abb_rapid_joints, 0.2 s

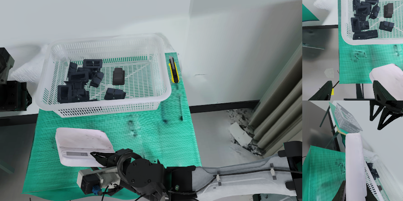R joints 81 92 54 25 23 -38, 135 159 239, 51 83 -21, 70 -26 67, 23. L joints 12 78 98 -84 6 11, 277 353 317, 46 0 -89, 0 -100 0, 65. Camera -86 29 815, 56 -4 -83, -7 -100 0
T_ROB_R: MoveAbsJ [81.4,92.3,53.9,25.5,22.7,-37.9], vmax, fine, tool0;
T_ROB_R: g_MoveTo 23.2;
T_ROB_L: MoveAbsJ [12.2,77.6,98.5,-84.3,5.7,11.0], vmax, fine, tool0;
T_ROB_L: g_MoveTo 64.9;

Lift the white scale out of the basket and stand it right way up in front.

T_ROB_R: MoveAbsJ [83.5,100.1,52.7,30.9,34.6,-48.9], vmax, fine, tool0;
T_ROB_R: g_MoveTo 6.6;
T_ROB_L: g_MoveTo 65.4;
